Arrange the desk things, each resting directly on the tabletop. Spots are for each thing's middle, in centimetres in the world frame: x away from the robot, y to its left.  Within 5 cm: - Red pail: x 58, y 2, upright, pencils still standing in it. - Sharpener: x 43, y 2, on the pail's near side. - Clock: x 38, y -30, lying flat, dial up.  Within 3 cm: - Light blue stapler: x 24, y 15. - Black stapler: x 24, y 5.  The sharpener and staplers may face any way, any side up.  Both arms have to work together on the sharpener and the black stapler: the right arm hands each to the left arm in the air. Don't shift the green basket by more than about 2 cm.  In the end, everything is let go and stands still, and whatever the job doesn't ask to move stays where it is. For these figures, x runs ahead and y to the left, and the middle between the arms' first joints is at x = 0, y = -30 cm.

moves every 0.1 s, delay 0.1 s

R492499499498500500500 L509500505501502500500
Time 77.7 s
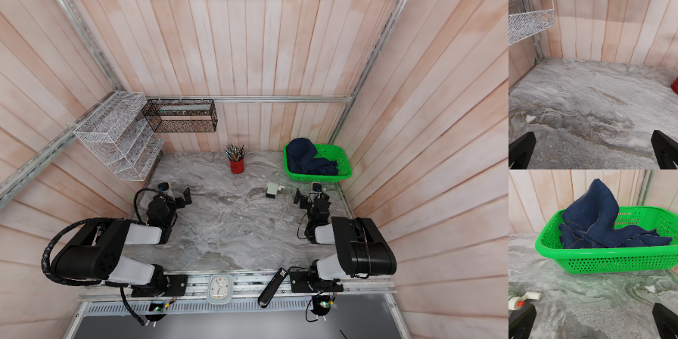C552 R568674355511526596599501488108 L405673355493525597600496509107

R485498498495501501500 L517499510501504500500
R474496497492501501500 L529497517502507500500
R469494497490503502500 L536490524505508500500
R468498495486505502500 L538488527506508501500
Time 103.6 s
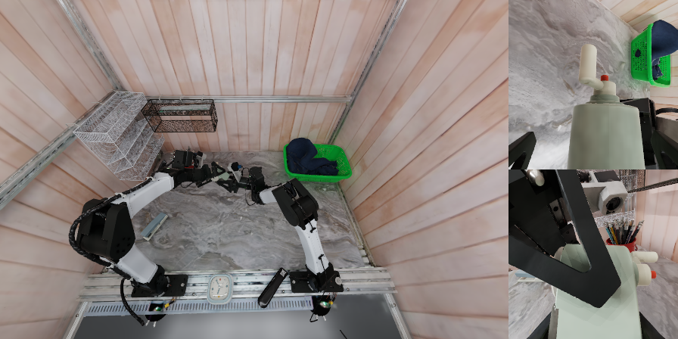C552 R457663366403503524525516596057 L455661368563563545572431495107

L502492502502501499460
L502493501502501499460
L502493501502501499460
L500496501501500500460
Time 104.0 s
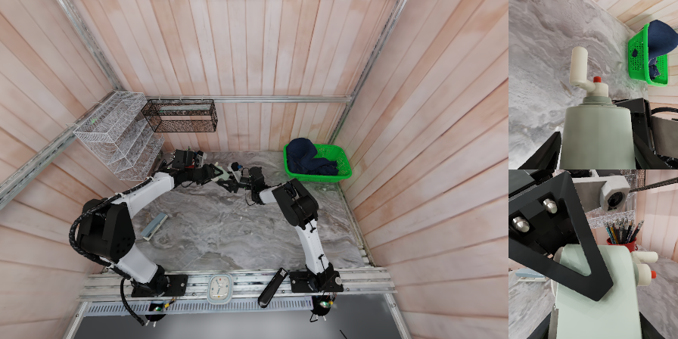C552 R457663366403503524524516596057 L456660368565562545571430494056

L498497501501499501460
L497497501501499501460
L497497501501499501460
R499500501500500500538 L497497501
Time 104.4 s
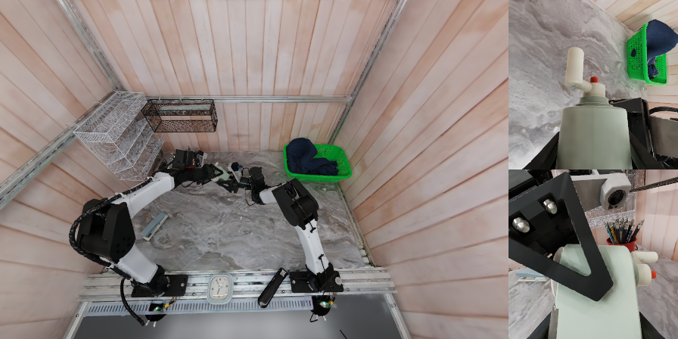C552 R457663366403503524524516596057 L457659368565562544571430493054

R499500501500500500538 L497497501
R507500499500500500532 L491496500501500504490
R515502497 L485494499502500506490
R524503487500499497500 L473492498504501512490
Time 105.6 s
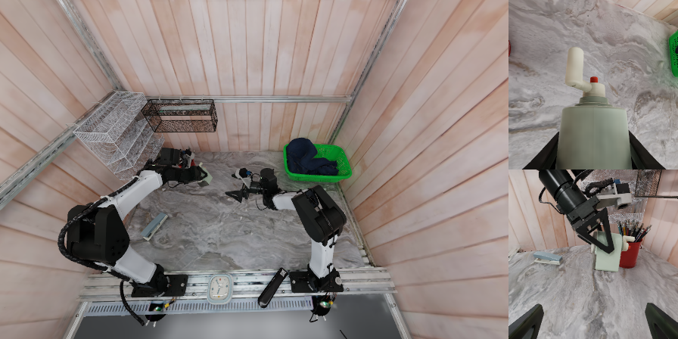C552 R470656351403511520520501598094 L434663368542576549590457490054

R505528462497492482500 L468515493504503515490
R506529461497492482500 L467512496506503515490
R509530460497492481500 L465509500508503515490
R511530454498492479500 L459513500508503517490
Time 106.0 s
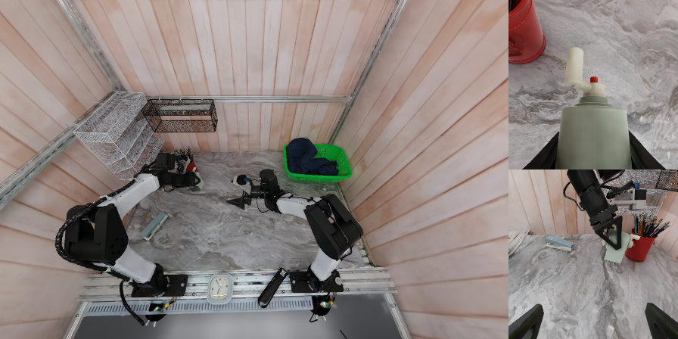C552 R472656341404523514513494599094 L423671366531582549595471488054

R509525463497493483500 L466508501507502513490
R511526460498493482500 L467510502508503514490
R513530457497493479500 L467512503509503514490
R514529452498493478500 L465517502510503515490
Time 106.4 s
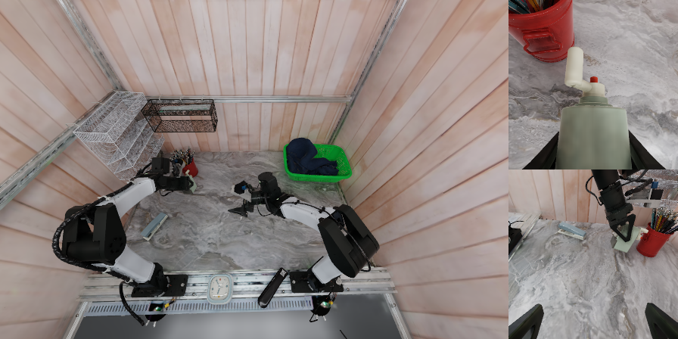C552 R473657331406534509506488599094 L413676365521583551598484486054

R515526449499492477500 L470520503512502512490
R517528448499492475500 L478521506514502509490
R518530450498492475500 L485519508515502506490
R520531449498492474500 L490513511515502504490
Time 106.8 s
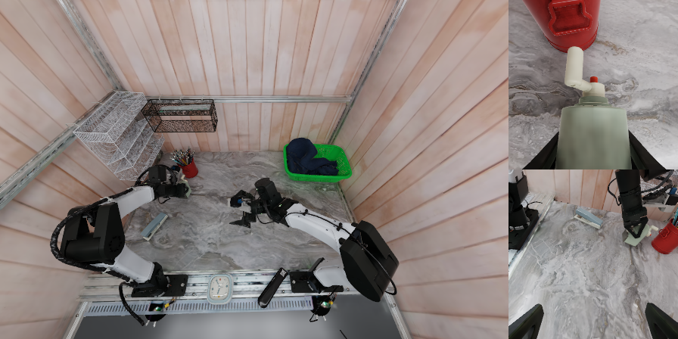C552 R475656317412547505496481598094 L405685363513582556599495484054

R522531449499493474500 L493509512514501503490
R522529452499493474500 L496506511512501501490
R524527452500493474500 L497505507508501501490
R525527452500493473500 L498504504505501500490
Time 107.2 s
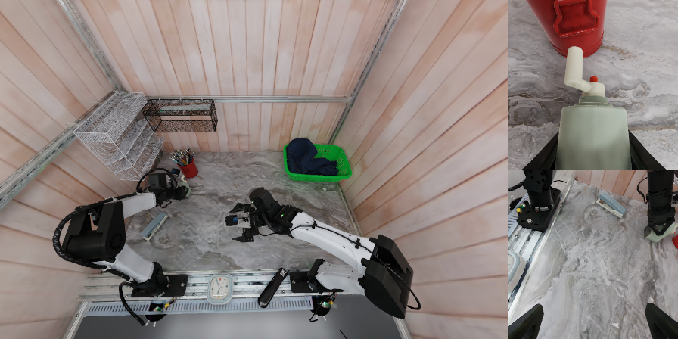C552 R477658303420561501484478596094 L403688365511575565599500483054

R524524455501494474500 L498504501
R524520455502494475500 L498504500
R524517457503495475500 L499504500
R524514460503495476500 L499504499
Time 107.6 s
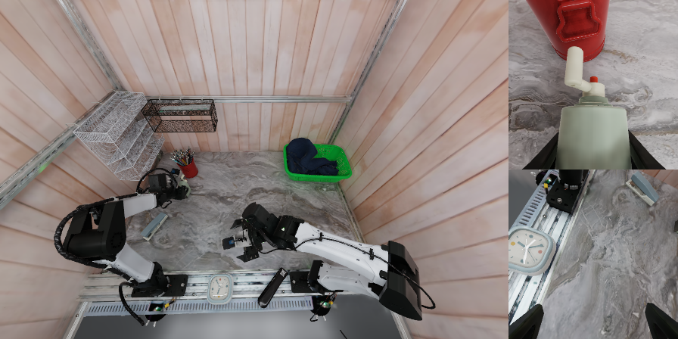C552 R480661288433574497471477593094 L403688366511574567599500484054

R526514461503496474500 L499504499
R528514462504496473500 L499504499
R528514467504497475500 L500504499
R531517468505497473500 L500504499
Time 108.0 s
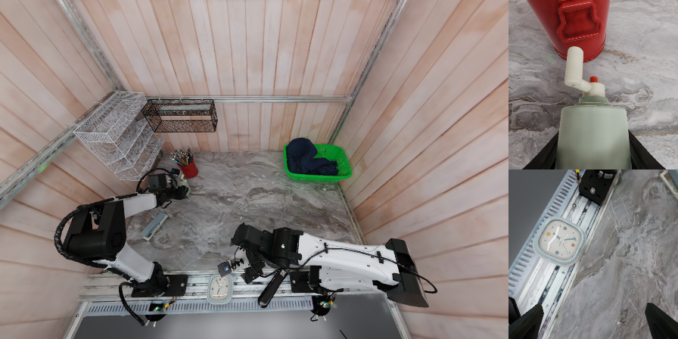C552 R483661273445583496459477588094 L403689366511574567599500484054

R534519468506497470500 L500504499
R530517475505497474500 L500504499
R533517478507497473500 L500504499
R537516478509496471500 L500504499
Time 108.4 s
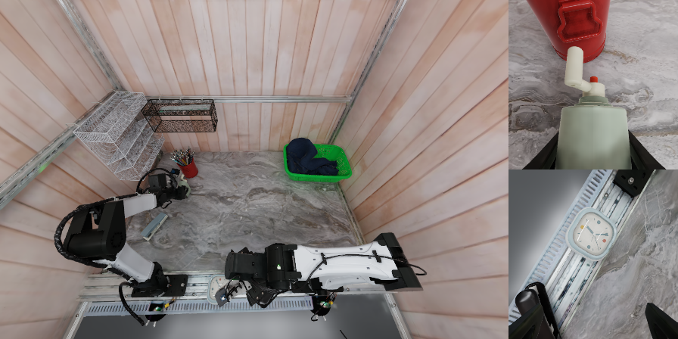C552 R487663262460592497448481583094 L403689366511573567599500483054

R540516474510493468500 L500504498
R543516473511492466500 L500503498
R546515478512492466500 L500503497
R547514480513492466500 L501503497
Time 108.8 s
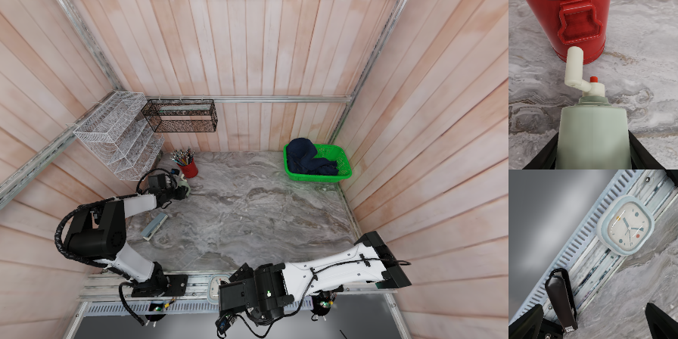C552 R493665251480598500437487576094 L403689366512572568599500483054

R544518487512494469496 L501503497
R540522495511496473500 L501503497
R535522501510497478500 L500503497
R529517504508498482500 L500503497
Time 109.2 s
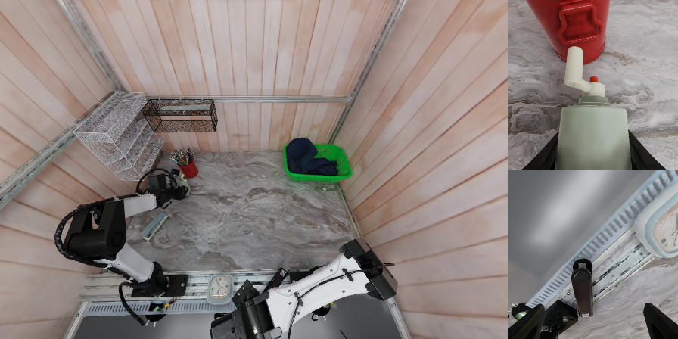C552 R499670243499600506429495570091 L403689366512572568599500483054

R527517507507499485494 L500503497
R525518509507500486494 L500503497
R524518509506500487500 L501503497
R520517508506499488500 L501503498
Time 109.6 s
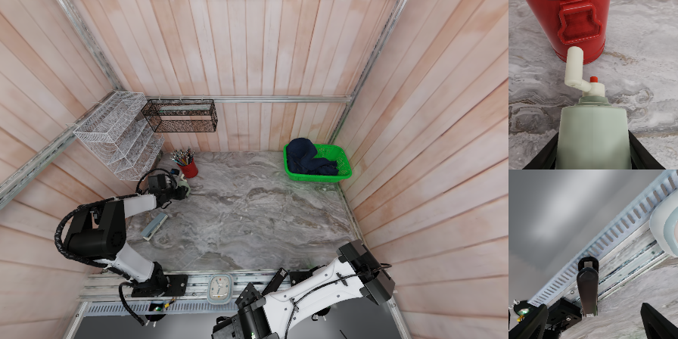C552 R502674243504600508428497569085 L403689366512572568598500483054

R519516508505499489500 L501503498
R518516508505499489500 L501503498
R519516508505499489500 L500503498
R518514508505499489500 L501503498
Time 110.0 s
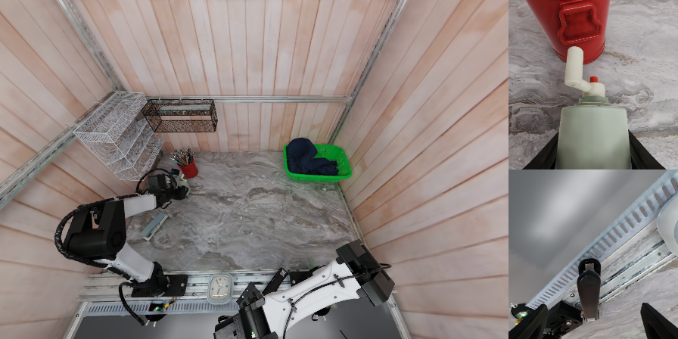C552 R503677243504600508428497570085 L403689366512572568598500483054

R518511508505499489500 L501503498
R518509508505499489500 L500503498
R519508508505499489500 L500503498
R519508509506499489500 L501503498
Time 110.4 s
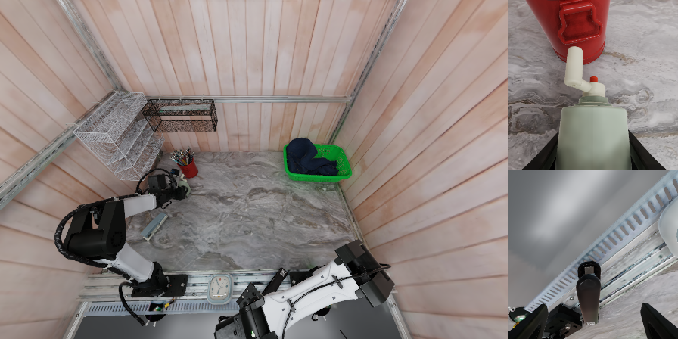C552 R502678243504600508428497570085 L403689366512572568598500483054

R520507509506499489500 L501503498
R520507509506499489500 L500503498
R520507509505499488500 L500503498
R520507508505499488500 L500503498
R520506508505499489500 L501503498
R520506508505499489500 L501503498
R519507509505499489500 L500503498
R519506508505499489500 L500503498
R520506508505499489500 L501503498
R500500500500500500500 L500500500500500500490
hold
R502500501
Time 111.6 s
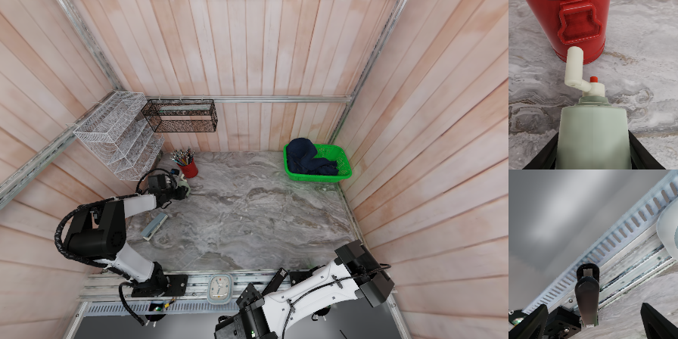C552 R501678243501600507428496570085 L403689366512572568598500483054

R509501504502500495500
R513503506503500493500
R514503506504500492500
R515503506504500492500
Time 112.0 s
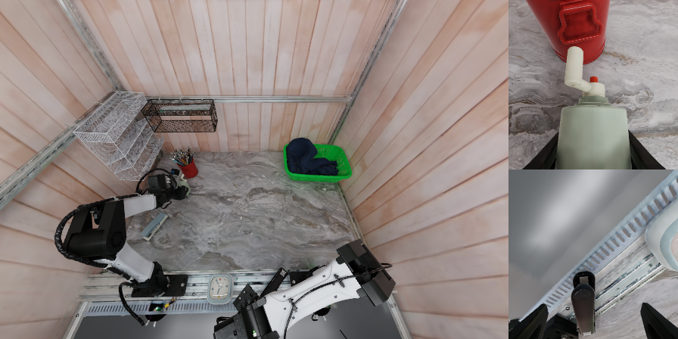C552 R498678242496600505429494570085 L403689366512572568598500483054

R515503507504500492500
R515503507504500492500
R519507510504499491500 L500500500500500500535
R524512513504499489500 L500500500500500500535
R532524519505498486500 L500500500500500500530
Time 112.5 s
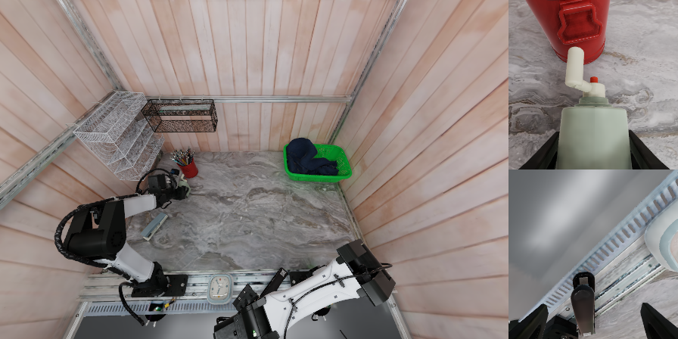C552 R499678242496600505429494570085 L403689366512572568598500483072

R537532523506497484500
R533528520505497486500
R527531516504497488500 L499495495
R523536514503497490500 L498489489
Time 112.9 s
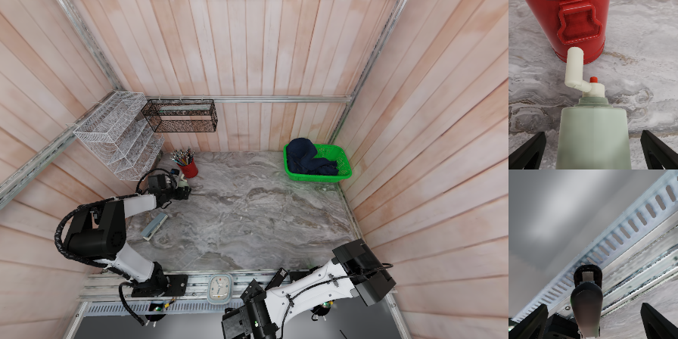C552 R505686246503600508428497569085 L403689366512572568598500482088

R521530512503497490500 L498489489
R519525510504497490500 L497478481
R515519507503497492500 L496471474499501501500
R517518507503498491500 L496473471
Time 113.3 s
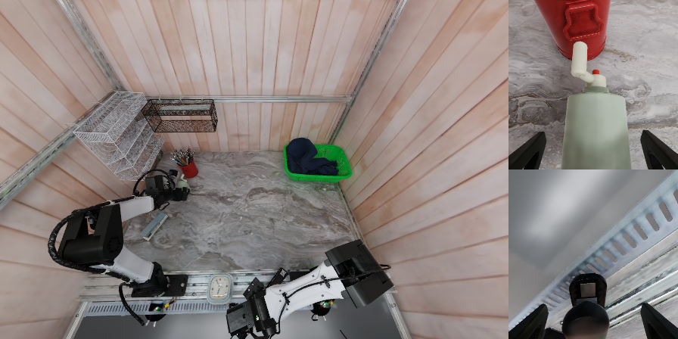C552 R506694248503600508427497569085 L401686363512572568599500483088

R519514508504498490500 L492477466494503501500
R519510508504498489500 L490485460489504502500
R519507508504499489500 L491494461487504502500
R521507509504499489500 L490496460484506503500
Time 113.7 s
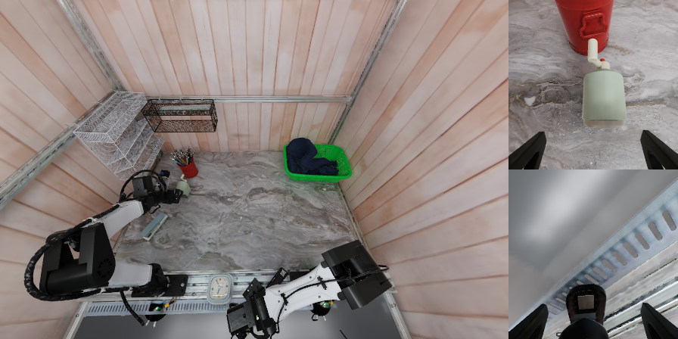C552 R506696247502600507427496568085 L397678354510574566598502483088

R522507509504499489500 L487496460482508503500
R522507509504499488500 L486494464484508503500
R522506509504499488500 L485493462483509504500
R522506509504499488500 L487495458482510504500
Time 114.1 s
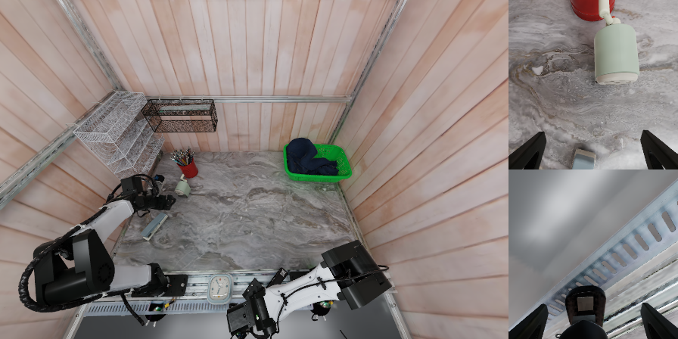C552 R505696247501600507427496568085 L392679345510583555598502479088

R522506509504498488500 L488495461483510504500
R522506509505498488500 L486496458481510504500
R522506509504498488500 L485497455479511505500
R522506509504499488500 L485498460481509505500
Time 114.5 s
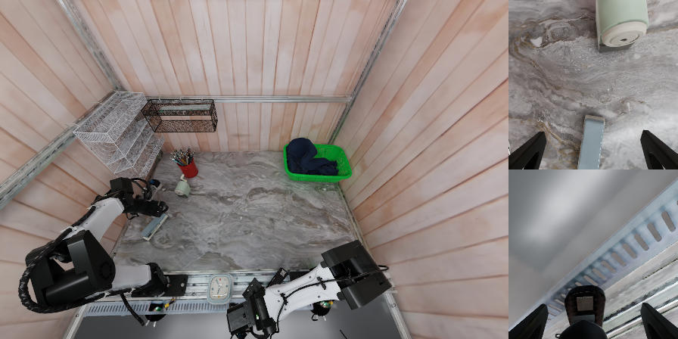C552 R505696247501600507427496568085 L385678334510591540596502471088

R522506509504499488500 L486506460480509504500
R522506509505499488500 L486512459479509504500
R522506509504499488500 L487521464481508504500
R522506509504499488500 L490525472484506504500
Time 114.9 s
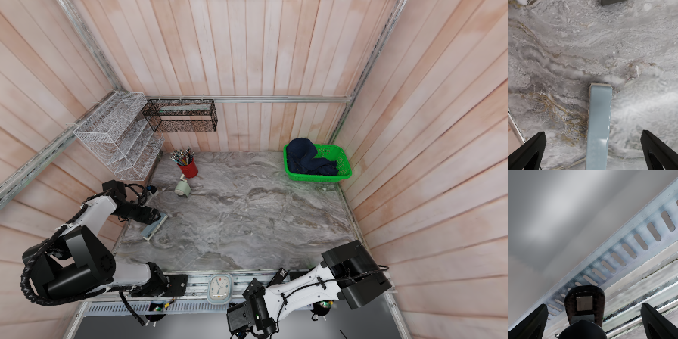C552 R505696248501600507427496568085 L379681324509597524593501464088

R522506508504499488500 L495519481489505503500
R522506508504499488500 L500521485492503501500
R522506508504499488500 L500520491495502501500
R522506508504499488500 L500520494496501501500
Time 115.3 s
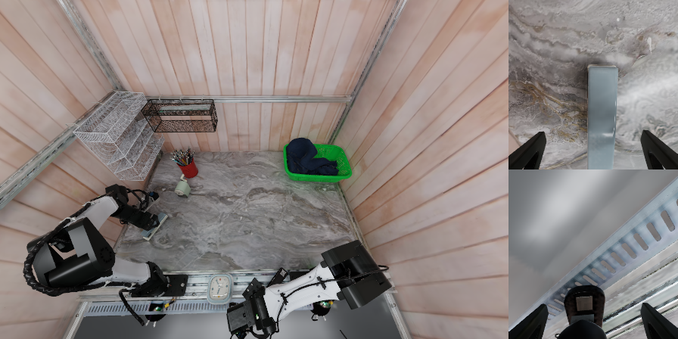C552 R505696248501600507427496568085 L378687320507599515592499460088

R522506508504498488500 L500518495496501501500
R521505508504499489500 L501514497
R518502507503499492500 L501510497
R516501506503499493500 L502509496
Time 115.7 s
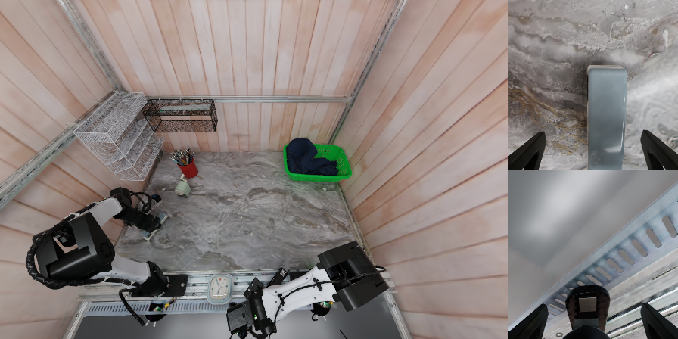C552 R507697248505600508427498568085 L377693320507599514591499459088

R515501506503499493500 L503509495
R515500506503499493500 L504510494497500500500
R515501506503499493500 L504511494497500500500
R514501505503499493500 L504508494497500500500
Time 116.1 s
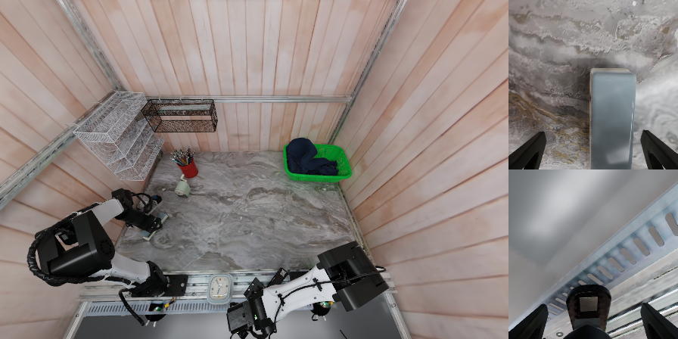C552 R507697248506599508427498568085 L377696320506599514591500459088

R514501505502499493500 L503504495497500500500
R514501505502499493500 L503502495496500500500
R514500505502499494500 L504501494496500499500
R514500505503499494500 L504501494496500499500
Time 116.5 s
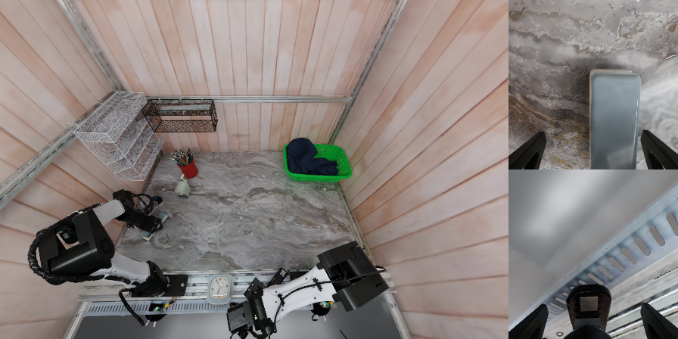C552 R507697248506599509427499568085 L377697321506599515591501459088

R514500506503499494500 L504500494496500499500
R514501505503499494500 L504500494496500499500
R514501505502500494500 L504500494496500499500
R514500505502499493500 L504500495496500499500
R514500505502499493500 L504500495497500500500
R514500505502499494500 L503499496
R513500505503499494500 L503499496
R513500505503499494500 L503499496
R513500505502499494500 L503499496
R513500505502500494500 L503499496
R513500505502500494500 L503499496
R513500505502499494500 L503499496
R513500505503499494500 L503499496
